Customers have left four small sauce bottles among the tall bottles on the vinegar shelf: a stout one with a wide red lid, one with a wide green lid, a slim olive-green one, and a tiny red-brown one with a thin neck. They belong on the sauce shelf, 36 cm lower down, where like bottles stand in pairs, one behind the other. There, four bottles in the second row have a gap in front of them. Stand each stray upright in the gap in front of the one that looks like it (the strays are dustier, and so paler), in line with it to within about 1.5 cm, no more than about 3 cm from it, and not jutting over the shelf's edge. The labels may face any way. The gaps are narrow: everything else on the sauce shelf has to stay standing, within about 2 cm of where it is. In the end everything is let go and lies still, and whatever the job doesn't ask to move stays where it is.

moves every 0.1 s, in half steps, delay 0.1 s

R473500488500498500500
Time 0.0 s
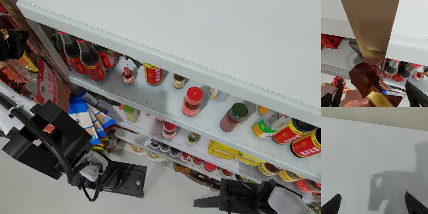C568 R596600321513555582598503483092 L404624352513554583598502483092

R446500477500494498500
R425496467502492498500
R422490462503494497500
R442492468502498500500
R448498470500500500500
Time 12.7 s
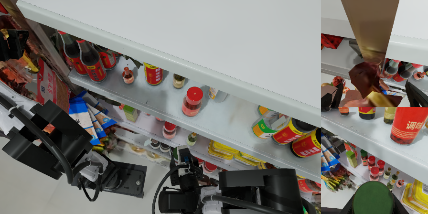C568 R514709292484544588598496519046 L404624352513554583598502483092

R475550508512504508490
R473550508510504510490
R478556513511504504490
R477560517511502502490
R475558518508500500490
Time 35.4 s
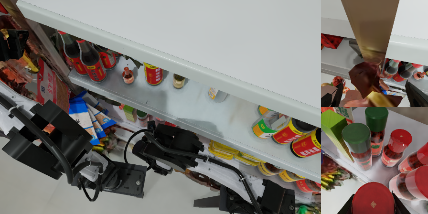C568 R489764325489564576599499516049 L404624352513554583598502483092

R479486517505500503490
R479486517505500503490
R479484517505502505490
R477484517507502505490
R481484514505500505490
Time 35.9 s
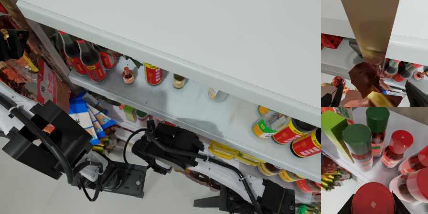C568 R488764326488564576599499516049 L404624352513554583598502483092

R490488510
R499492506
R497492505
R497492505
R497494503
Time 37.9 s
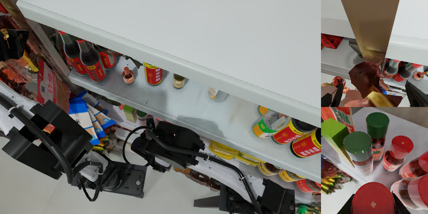C568 R488763329490563577599498514049 L404624352513554583598502483092

R508494543503540505490
R505492540506546509490
R510496535506546511490
R513498532509544512490
R519506529508542510490
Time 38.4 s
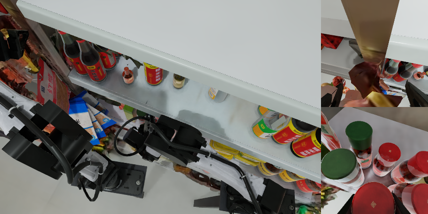C568 R489761336510564577600495492049 L404624352513554583598502483092

R526516523506538507490
R527526519505532505490
R528530514505526503490
R527530512504520501490
R524532509502514500490
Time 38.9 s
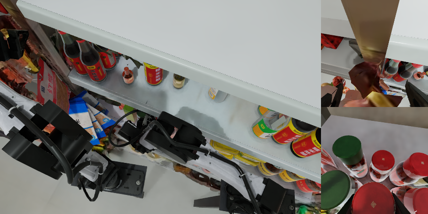C568 R490761341522562575596499473049 L404624352513554583598502483092

R522534505502510500490
R521536502502508498490
R520532498501506496490
R518528496
R518522496
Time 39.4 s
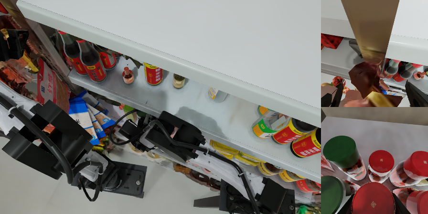C568 R491763343523562575595500470049 L404624352513554583598502483092

R516520497
R518522496
R518522496
R516520497
R512512497
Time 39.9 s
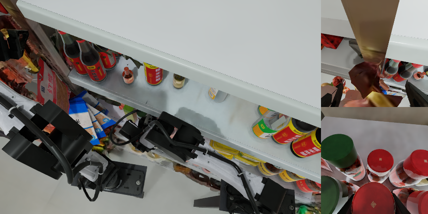C568 R492765343525562575595500469049 L404624352513554583598502483092

R504504501
hold
hold
hold
hold
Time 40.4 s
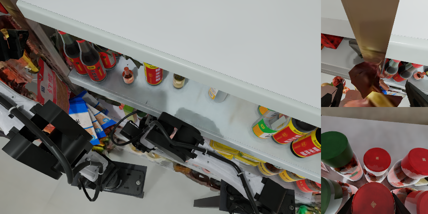C568 R493766343526561575595499468049 L404624352513554583598502483092

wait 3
R500492500500500500514
R498484500500500502511
R494470491500498502509
R485458479497496505500
R481454467495492505500
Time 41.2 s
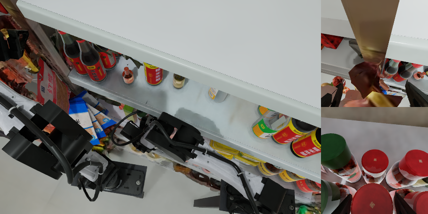C568 R495765342528560575594498467060 L404624352513554583598502483092

R471450463496490509500
R466460458492486510500
R467474454490484508500
R469490454484482510500
R467502452476480513500
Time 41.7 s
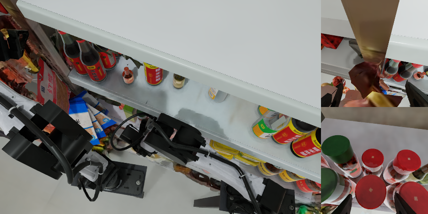C568 R494760338525560576595498470060 L404624352513554583598502483092

R473528444468480513500
R476548440459478511500
R480554439459480509500
R485566432453480510500
R490578424447478510500
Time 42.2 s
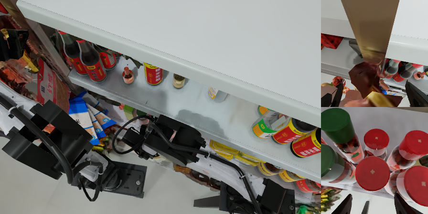C568 R492766332516572568597500476060 L404624352513554583598502483092

R499570420447478510500
R509560420449478509500
R535538417460476505500
R551516415470476503500
R560488419481476498500
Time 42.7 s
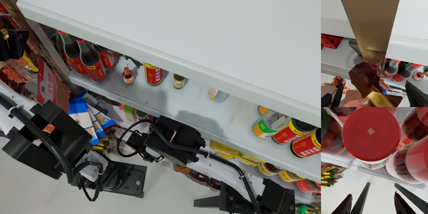C568 R494775321507585552599501485060 L404624352513554583598502483092

R544458431492476502500
R527442445499476504500
R534428429508472500500
R546420410515468495500
R551400407523468491500
